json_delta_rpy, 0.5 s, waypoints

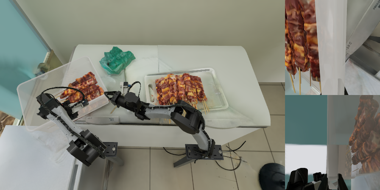R 266 261 200, 43 90 -4, 5 -7 -100, 14. L 178 431 159, 41 -6 -91, -81 -49 -33, 11. Camera -151 34 973, 47 3 -88, 3 -100 -2

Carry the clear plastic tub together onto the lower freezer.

{"right": {"position": {"x": 0.5, "y": 1.0, "z": 28.0}, "rotation": {"roll": -1.5, "pitch": 1.7, "yaw": 0.2}, "grip": 0.00}, "left": {"position": {"x": 15.2, "y": 13.8, "z": 33.4}, "rotation": {"roll": 2.4, "pitch": -3.3, "yaw": 0.2}, "grip": 0.00}}
